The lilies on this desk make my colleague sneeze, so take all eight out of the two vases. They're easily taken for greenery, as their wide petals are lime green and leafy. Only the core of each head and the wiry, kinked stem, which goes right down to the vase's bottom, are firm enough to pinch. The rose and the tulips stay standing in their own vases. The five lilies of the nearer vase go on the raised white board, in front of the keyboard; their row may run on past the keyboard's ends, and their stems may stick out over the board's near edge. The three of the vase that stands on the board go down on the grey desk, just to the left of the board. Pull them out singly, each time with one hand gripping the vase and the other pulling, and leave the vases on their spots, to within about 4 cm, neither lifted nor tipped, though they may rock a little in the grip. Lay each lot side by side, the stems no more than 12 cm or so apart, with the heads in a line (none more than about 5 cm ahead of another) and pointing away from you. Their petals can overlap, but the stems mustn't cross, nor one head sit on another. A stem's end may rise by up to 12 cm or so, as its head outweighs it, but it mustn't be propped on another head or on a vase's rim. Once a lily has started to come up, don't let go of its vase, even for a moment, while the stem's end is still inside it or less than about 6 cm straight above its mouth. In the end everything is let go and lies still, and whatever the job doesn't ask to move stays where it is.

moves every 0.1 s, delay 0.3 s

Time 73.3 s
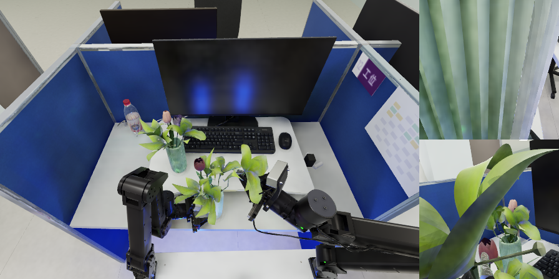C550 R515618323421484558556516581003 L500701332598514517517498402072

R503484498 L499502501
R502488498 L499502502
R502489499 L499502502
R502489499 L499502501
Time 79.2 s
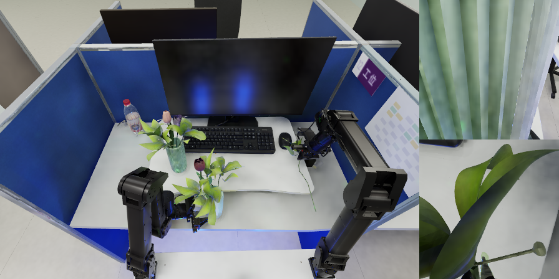C550 R589680374477597506597523505003 L500701332598514517517499402072

R507520496487504496500 L499502501
R504511495491503497500 L500502501
R502509493494502499500 L500502501
R500509492496501500500 L499502502
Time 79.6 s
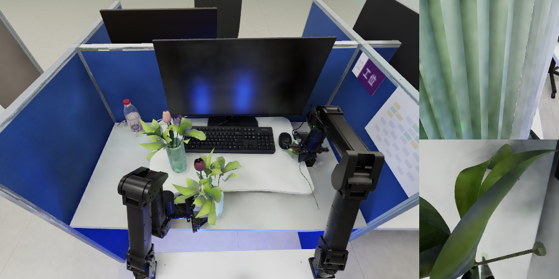C550 R593689377485598491599515498003 L500701332598514517517499402072

R500511492496501500500 L499502502
R500510493497501500500 L499502501
R500509493497501500500 L499502501
R499508494497501500500 L500502501
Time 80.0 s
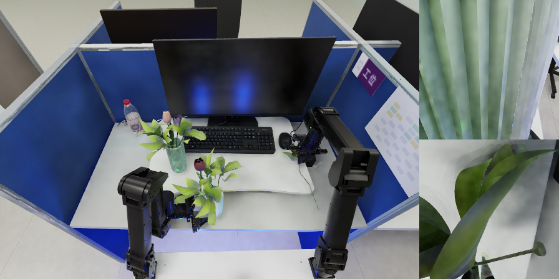C550 R594693377487598487599513496003 L500701332598514517517499402072

R499507494497501500500 L500502501
R499507493497501500500 L499502501
R500505492496501500521 L499502502
R500502493497501500521 L499502501
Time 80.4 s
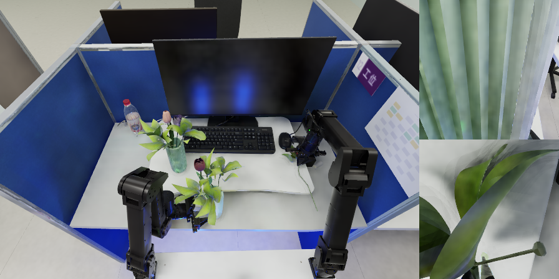C550 R594696377487598487599513496003 L500701332598514517517499402072

R500501493497501501513 L499502501
R500501493497501501500 L500502501
R499500492496501501500 L500502501
R499500492496501501500 L499502501
